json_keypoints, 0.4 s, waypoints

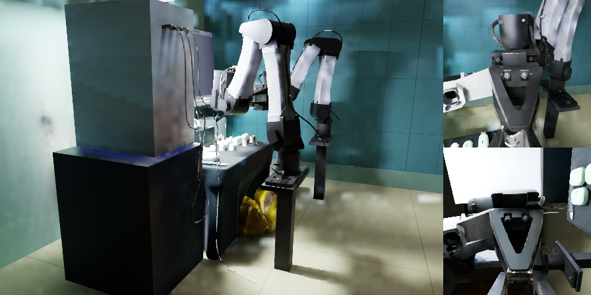R 223 -9 182, 15 99 -2, -3 -1 -100, 24. L 227 10 184, -19 -98 1, -98 19 1, 19. Camera -209 1203 270, 40 -89 -21, -91 -41 0
{"right": {"points": [204.4, -127.5, 184.1, 223.4, -8.6, 204.1, 221.8, -9.2, 159.7]}, "left": {"points": [249.9, 128.0, 183.0, 208.3, 13.8, 184.1, 246.4, 6.5, 183.8]}}

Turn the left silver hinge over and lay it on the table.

{"right": {"points": [204.4, -127.5, 184.1, 223.5, -8.5, 210.0, 221.7, -9.3, 153.8]}, "left": {"points": [250.0, 128.0, 183.0, 209.5, 13.6, 184.1, 245.4, 6.7, 183.8]}}
